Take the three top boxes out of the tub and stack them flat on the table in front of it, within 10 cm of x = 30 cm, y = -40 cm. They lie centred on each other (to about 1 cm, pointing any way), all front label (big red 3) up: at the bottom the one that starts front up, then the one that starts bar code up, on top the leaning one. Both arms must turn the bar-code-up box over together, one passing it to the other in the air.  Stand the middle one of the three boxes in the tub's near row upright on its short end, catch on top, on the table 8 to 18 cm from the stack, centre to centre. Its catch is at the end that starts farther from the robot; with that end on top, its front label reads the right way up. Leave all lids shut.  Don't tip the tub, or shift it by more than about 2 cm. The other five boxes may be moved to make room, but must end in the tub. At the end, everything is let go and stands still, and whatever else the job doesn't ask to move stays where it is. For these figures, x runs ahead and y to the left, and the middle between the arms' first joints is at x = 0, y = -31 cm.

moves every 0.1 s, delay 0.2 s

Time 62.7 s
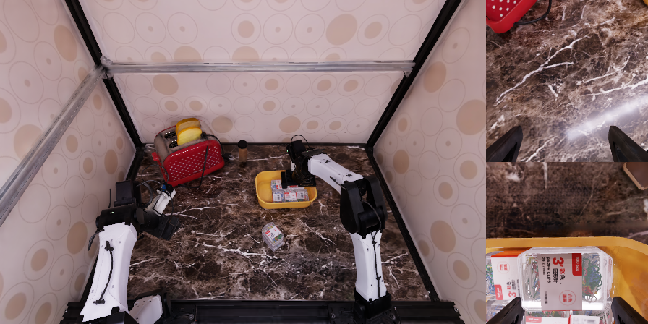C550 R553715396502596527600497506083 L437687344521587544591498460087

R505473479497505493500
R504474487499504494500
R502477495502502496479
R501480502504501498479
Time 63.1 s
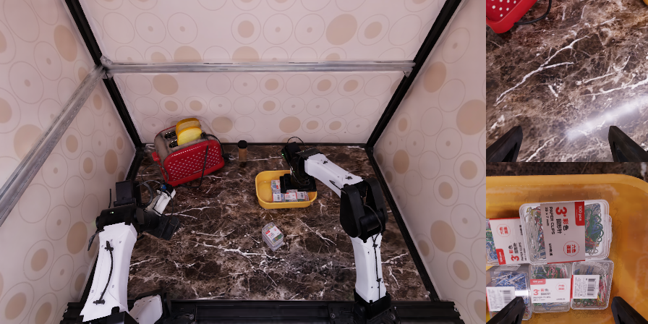C550 R553713387509598519599490502083 L437687344521587544591498460087

R500484505505501499488
R500487506506500500500
R500490505505500500500
R500492504505500499500
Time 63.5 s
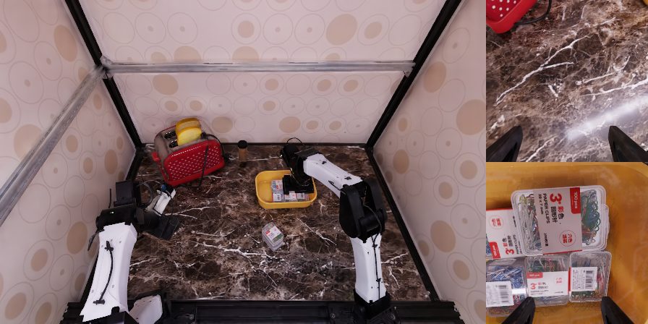C550 R553713386512598517599488501063 L437687344521587544591498460087

R499489506505500500500
R499487507506500500500
R499486507505499500500
R499485506505499500500
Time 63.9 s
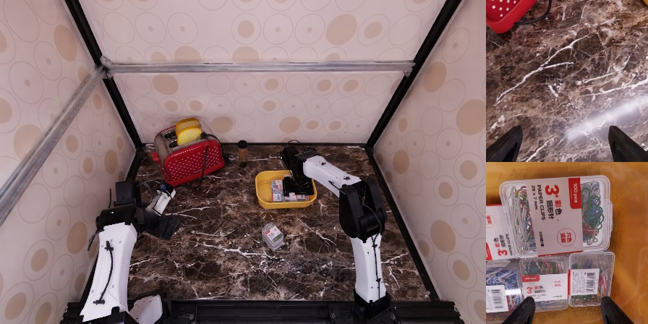C550 R554715385512598517599488500063 L437687344521587544591498460087

R499484506505499500500
R499484506505499499500
R499484505505499499500
R499484505504499500500
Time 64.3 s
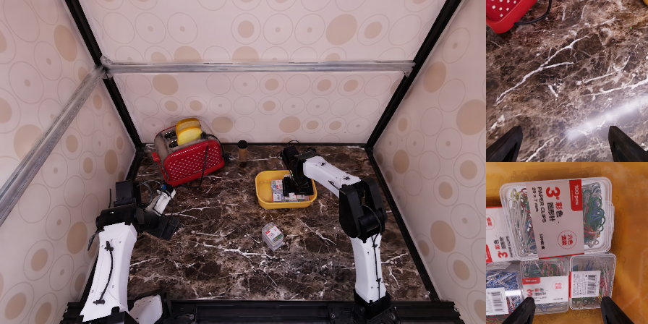C550 R553715386512598518599488500063 L437687344521587544591498460087

R498485505504499500500
R499489504
R499494502
R499498501
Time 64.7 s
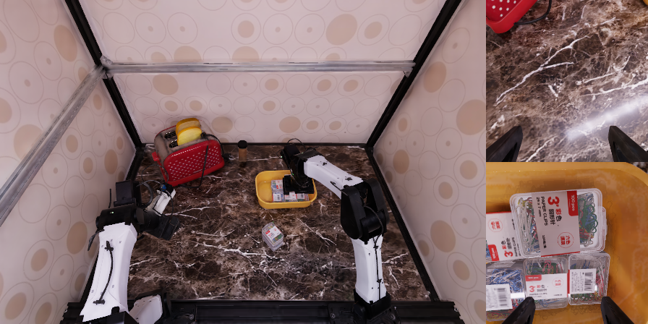C550 R553713386512597521599488500063 L437687344521587544591498460087

hold
hold
hold
hold
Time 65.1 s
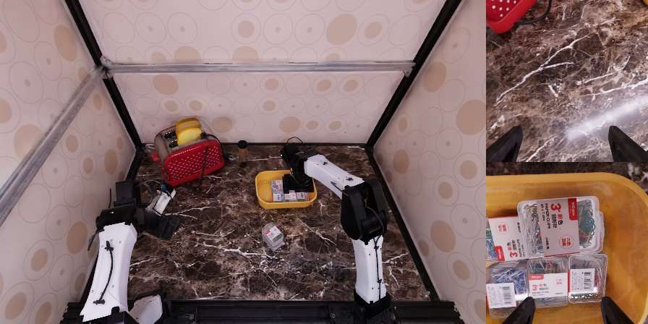C550 R553711387512597522599488500063 L437687344521587544591498460087

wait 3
R499509499
R499516498
R498522497
R499526496
R499526497
R499525499
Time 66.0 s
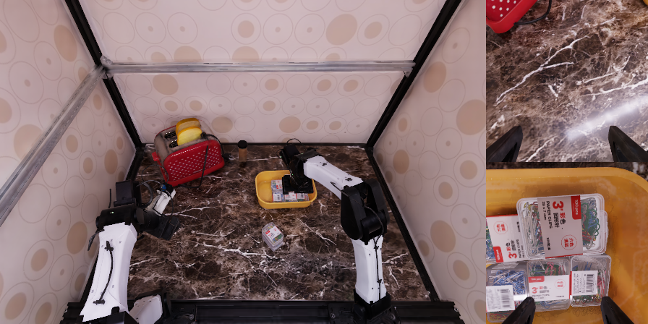C550 R553713387512597522599488501063 L437687344521587544591498460087

R496522499
R493519499
R491520498498501501500
R491521498497501503500
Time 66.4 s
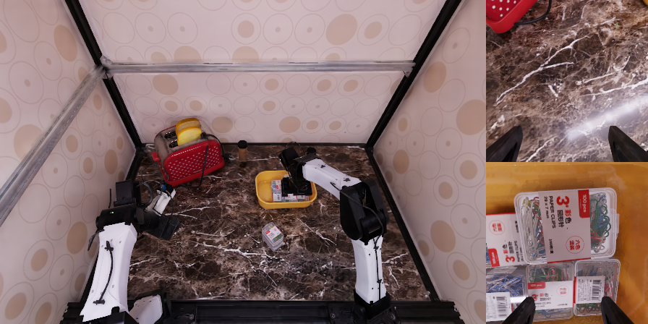C550 R552716387511596524599488501063 L437687344521587544591498460087

R491521498497502505500
R489521498497502506500
R487520497497502505500
R486520496497502503500
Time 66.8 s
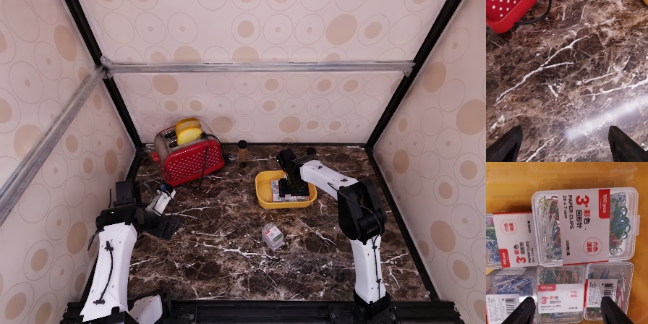C550 R550717387510597524599489502063 L437687344521587544591498460087

R485519496496502502500
R484517497497502502500
R485517497496502502500
R486516495496503501500
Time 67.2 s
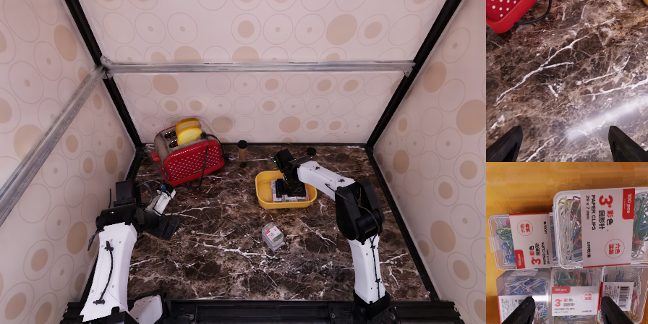C550 R546718387507597525600492503063 L437687344521587544591498460087

R486516496496503501500
R487516495496503501500
R492516495496502500500
R496516495495502500500
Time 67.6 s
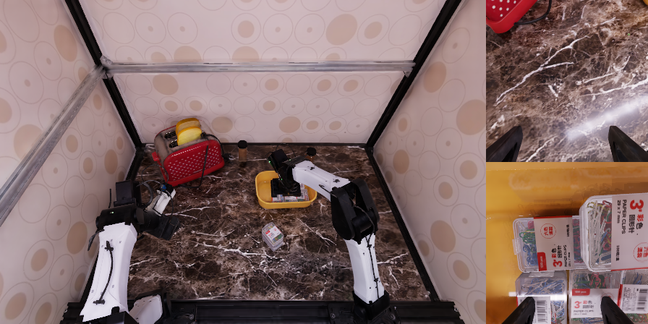C550 R541718388506596526600493503063 L437687344521587544591498460087

R501507495495503500500
R504498496496503500500
R507493499493503502500
R511490504490502503500
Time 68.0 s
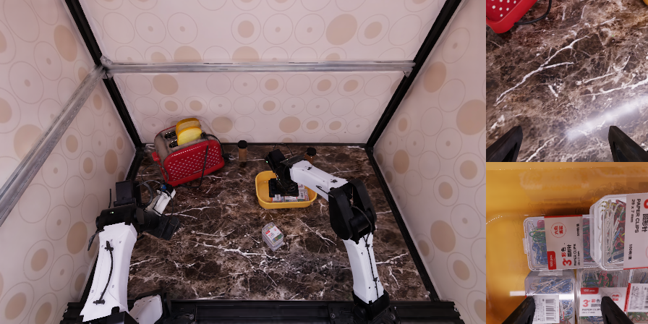C550 R539718387506597525600493503063 L437687344521587544591498460087

R510494505489502504500
R514506502487502503500
R514517495485501501500
R511520493485500501500
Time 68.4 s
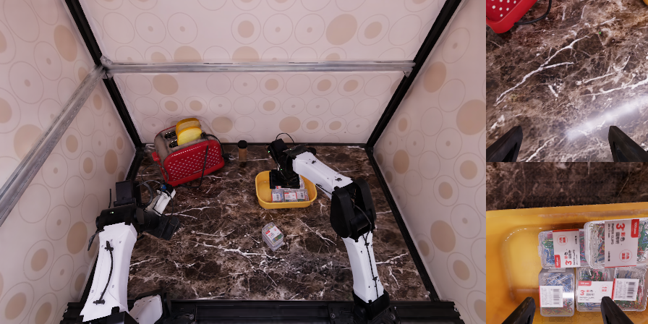C550 R539709392502597524600498502063 L437687344521587544591498460087

R507517494488500502500
R506515495491500502500
R505514495492501501500
R504515496493501500500
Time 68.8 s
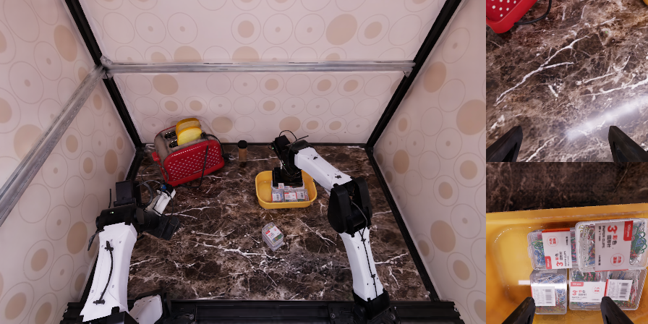C550 R542710392501599516600498502063 L437687344521587544591498460087

R503516497494501500500
R504517496495501500500
R504516496495501501500
R504515497496501500500
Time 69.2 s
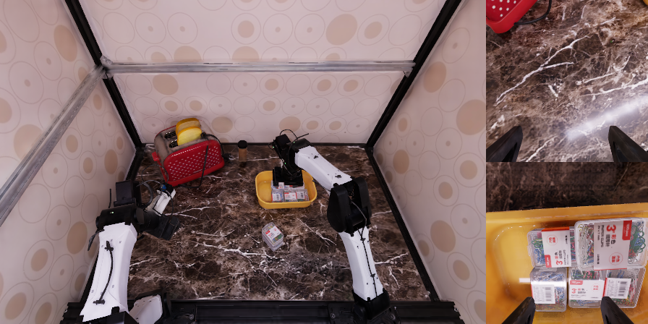C550 R542710392501599514600499502063 L437687344521587544591498460087

R504512497496501500500
R502508497
R500503498
hold
